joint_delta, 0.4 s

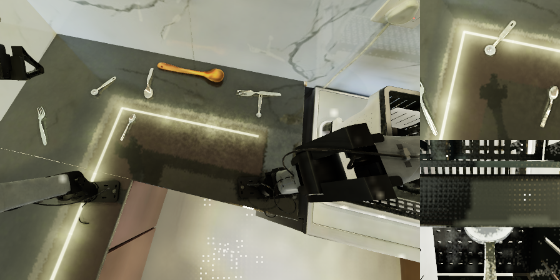R joints -85 81 91 -89 4 19, 8 -564 238, -6 -19 -98, -97 26 1, 31. L joints 12 77 98 -83 6 12, 275 348 301, 47 -1 -88, -3 -100 0, 92. Camera -40 -99 676, 31 -2 -95, -3 -100 1

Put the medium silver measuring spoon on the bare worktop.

R503497498503501503488
